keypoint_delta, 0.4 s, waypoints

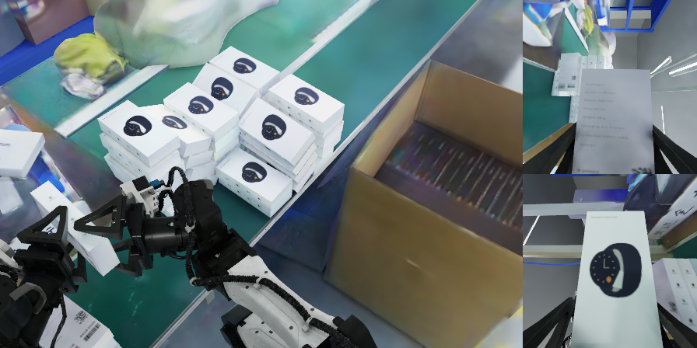R -269 647 387, -99 -1 -10, -1 100 1, 93. L -314 654 415, 12 4 99, -1 -100 4, 79. Camera 912, 0 78 63, 100 1 0

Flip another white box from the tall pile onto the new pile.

R525503526490512519507520534 L498488469503535505488511492
